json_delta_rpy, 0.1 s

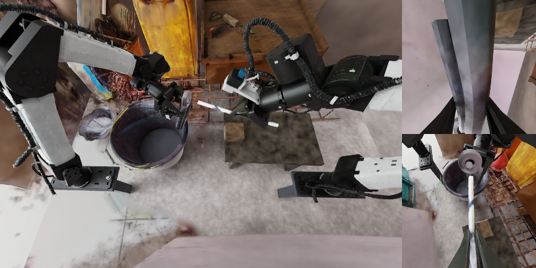R 169 -85 487, 17 67 -73, 97 -25 0, 12. L 217 67 419, -51 -83 -24, 86 -49 -13, 46. Camera -88 -2 872, 43 3 -90, 3 -100 -1

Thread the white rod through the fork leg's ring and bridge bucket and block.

{"right": {"position": {"x": -0.3, "y": 0.7, "z": 0.9}, "rotation": {"roll": 0.2, "pitch": -0.2, "yaw": -0.1}, "grip": 0.00}, "left": {"position": {"x": 0.1, "y": -0.2, "z": -0.3}, "rotation": {"roll": 0.0, "pitch": -0.1, "yaw": 0.1}, "grip": 0.32}}
